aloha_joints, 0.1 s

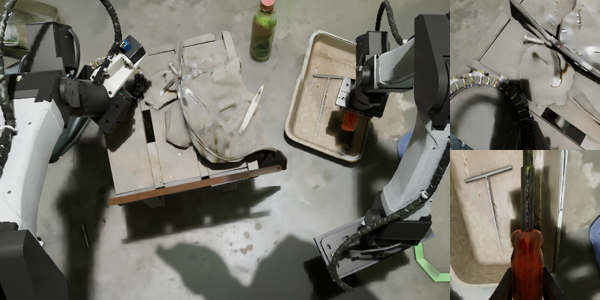R joints -23 120 45 -6 6 18, 276 -397 131, 10 -15 -98, -67 -74 5, 30. L joints -17 109 84 -46 24 44, 391 71 347, 17 -47 -87, -91 -41 5, 15. Camera 61 18 1054, 24 -10 -97, -38 -92 0
[-0.291, 1.908, 1.465, -0.795, 0.414, 0.771, 0.16, -0.407, 2.099, 0.778, -0.096, 0.103, 0.315, 0.32]

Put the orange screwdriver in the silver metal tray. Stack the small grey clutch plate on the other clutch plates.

[-0.291, 1.908, 1.465, -0.796, 0.414, 0.771, 0.00, -0.411, 2.258, 0.776, 0.138, 0.089, 0.367, 0.00]
